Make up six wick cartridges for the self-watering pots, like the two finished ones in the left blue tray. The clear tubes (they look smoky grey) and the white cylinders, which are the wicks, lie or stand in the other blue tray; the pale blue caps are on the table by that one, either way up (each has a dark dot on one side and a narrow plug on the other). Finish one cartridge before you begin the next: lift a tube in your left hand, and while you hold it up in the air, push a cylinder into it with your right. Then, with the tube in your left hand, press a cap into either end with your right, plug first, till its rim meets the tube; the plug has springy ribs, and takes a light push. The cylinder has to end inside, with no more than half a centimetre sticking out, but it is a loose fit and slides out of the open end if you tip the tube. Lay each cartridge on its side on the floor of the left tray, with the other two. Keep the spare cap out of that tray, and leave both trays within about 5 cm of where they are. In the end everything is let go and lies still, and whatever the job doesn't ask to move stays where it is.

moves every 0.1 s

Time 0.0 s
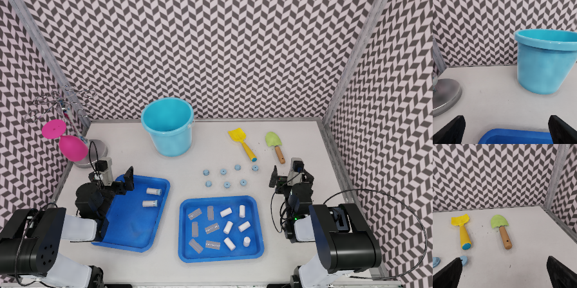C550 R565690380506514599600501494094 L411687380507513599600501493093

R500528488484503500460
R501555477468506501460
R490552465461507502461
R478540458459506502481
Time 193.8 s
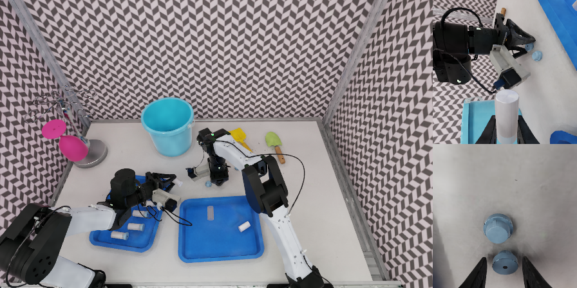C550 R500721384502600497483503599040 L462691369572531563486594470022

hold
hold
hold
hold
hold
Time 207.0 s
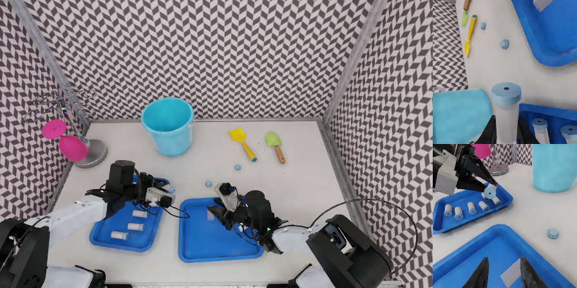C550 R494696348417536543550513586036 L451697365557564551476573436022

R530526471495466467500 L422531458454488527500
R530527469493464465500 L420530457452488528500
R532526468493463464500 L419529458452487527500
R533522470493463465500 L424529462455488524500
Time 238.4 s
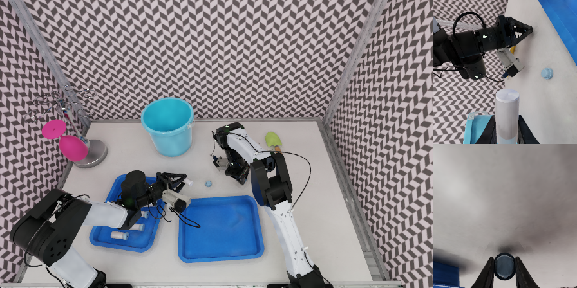C550 R527719382526595481551503586024 L471692370577522560491597476022

R499499496499500499517
R499499497499500499517
R499499497499500499511
R498499497
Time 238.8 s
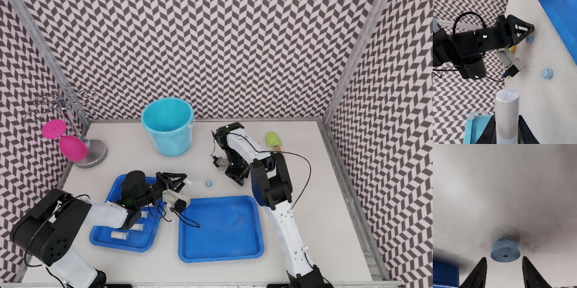C550 R527720382526595481551503586040 L471692370577522560491597476022

R498499497
R498499497
R498499497
R498499497
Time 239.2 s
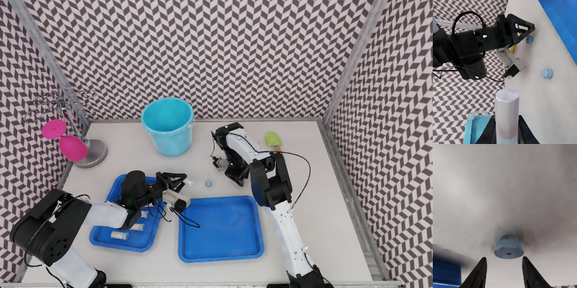C550 R527719381527594480551504586040 L471692370577522560491597476022

R496498502501500502500
R493497506502500504500
R486492513507500511500
R479488520512499518500
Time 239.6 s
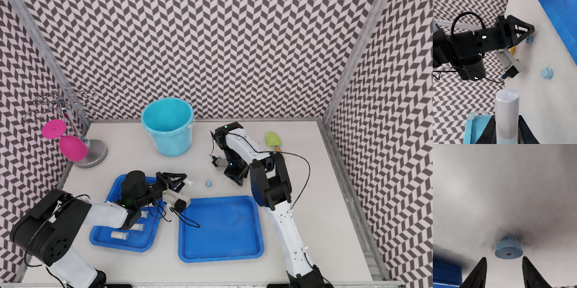C550 R525720382525595481551503586040 L471692370577522560491597476022

R480483516514499522500
R483473513516500525500
R487470512515500523500
R490473514514500519500
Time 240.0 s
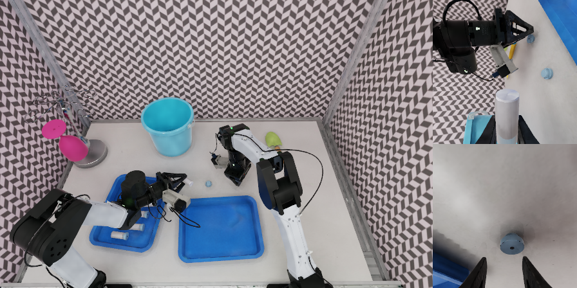C550 R522717381511599487551505586040 L471692370577522560491597476022

R491483515511499514500
R492491511507498510500
R492491510506498508500
R493489510505499507500
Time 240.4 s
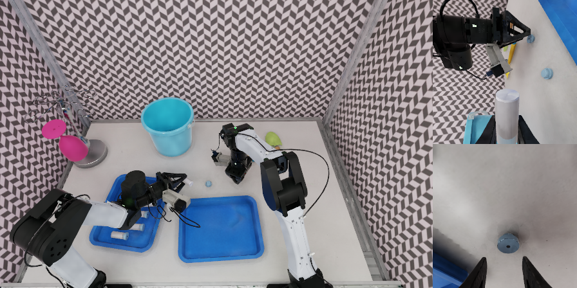C550 R522716382505600492551504586040 L471692370577522560491597476022

R494489509505499506500
R495489508505499505500
R496489508505499505500
R498490506504500504500
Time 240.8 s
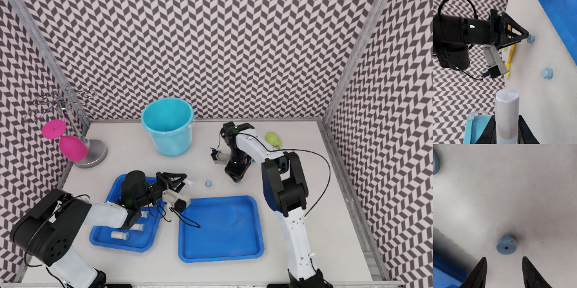C550 R520714384501600495550504586040 L471692370577522560491597476022

R499493503502500502500
hold
R500502499
R500503499
R500503499
R500503499
R500503499
R500503499
R501502499
R501502499
R501502499
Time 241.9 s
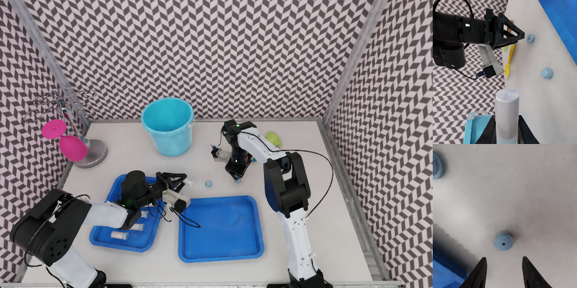C550 R520712384499600497550503586040 L471692370577522560491597476022

R500502500
R500502500
R500502501
R499504503501500500500
R498507505502500501500
R498512505
R499518504
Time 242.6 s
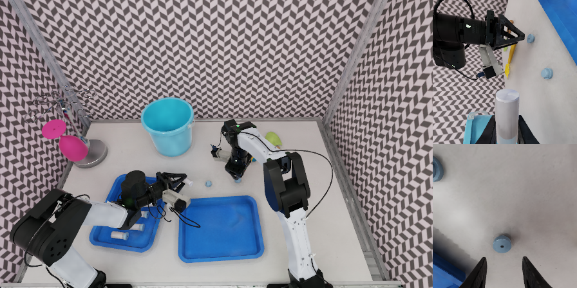C550 R520713385499600498550502586040 L471692370577522560491597476022

R500522500500500500500
R500524498
R500520498499500499500
R500516498
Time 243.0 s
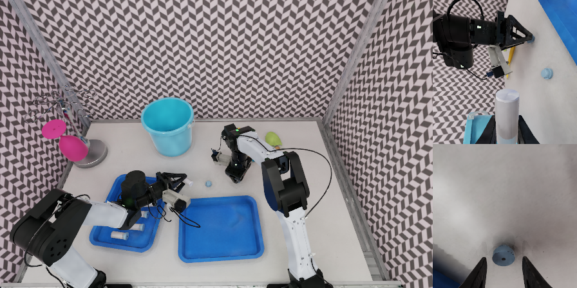C550 R520719385499600497550503586040 L471692370577522560491597476022

R500511500
R501508499
R501506500
R501506499
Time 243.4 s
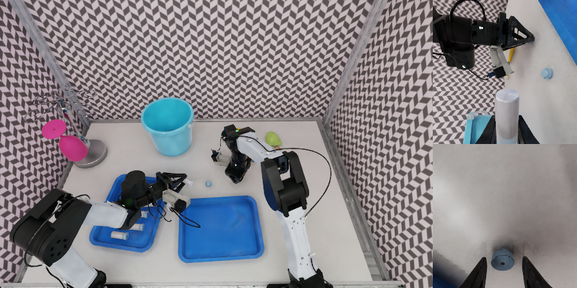C550 R520719385499600497550503586040 L471692370577522560491597476022

R501506498
R501506498
R501505499
R501503500
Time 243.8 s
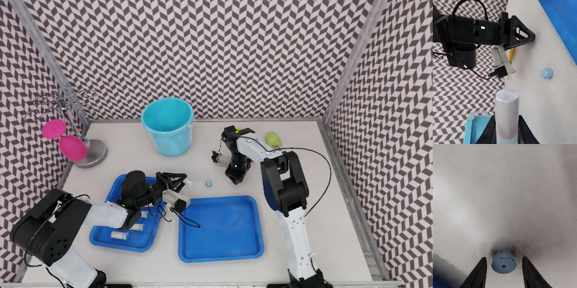C550 R520720385499600497550503586040 L471692370577522560491597476022

R501502500
hold
hold
hold
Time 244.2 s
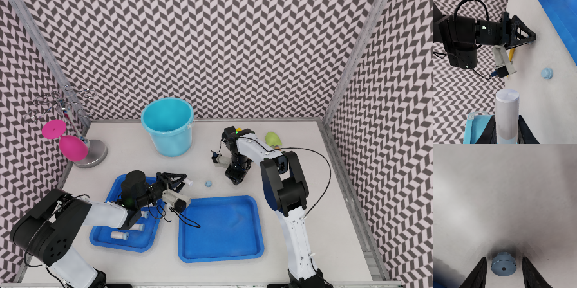C550 R520721384499600497550503586040 L471692370577522560491597476022

hold
R500499500500500500479
R500499500500500500479
R500499500500500500489
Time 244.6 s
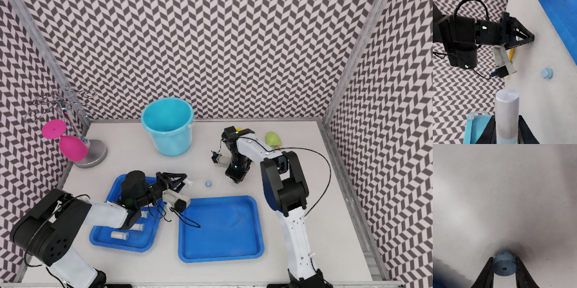C550 R520721384500600497550503586024 L471692370577522560491597476022

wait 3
R501499498499500500506
R502499496498500499500
R499494498499500501500
R496488501500501502500
R486476509506502509500
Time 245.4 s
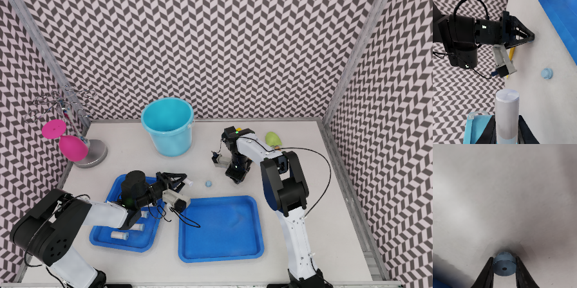C550 R521721384500600496551503586024 L471692370577522560491597476022

R475463517512504516500
R465452514520505526500
R458441509526507534500
R454438497529507541500
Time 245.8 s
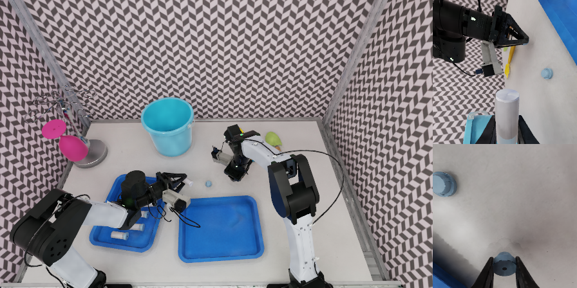C550 R515713383483598509556502583024 L471692370577522560491597476022

R448439496532507545500
R445440496535507548500
R444436500537508550500
R445429498539508553500
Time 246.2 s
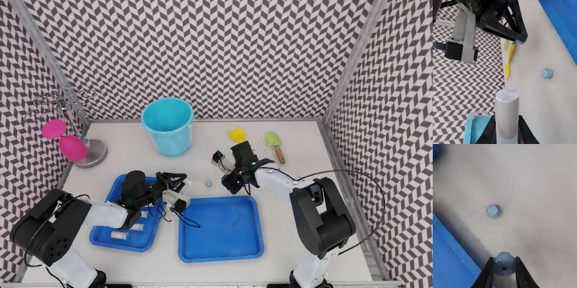C550 R505706374452580535562504578024 L471692370577522560491597476022

R448421495541508554500
R452421488540507554500
R456421482539506553500
R459438479532505547500
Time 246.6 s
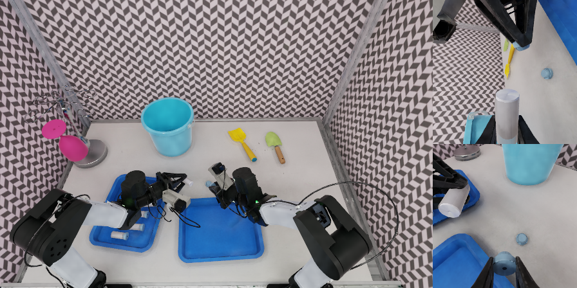C550 R492699366430546554564509576024 L471692370577522560491597476022

R461452477527505541500
R464465486520504532500
R470472496515503524500
R481462510514504520500
